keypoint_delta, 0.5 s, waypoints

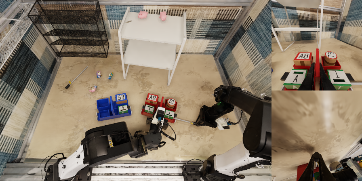R 318 713 228, -35 93 -14, -27 -24 -93, 13. L 116 648 282, 29 1 96, 96 0 -29, 8. Camera 744, -1 86 52, 100 1 0

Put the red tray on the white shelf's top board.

R459521554467461405475452436 L500499499493500502510500498
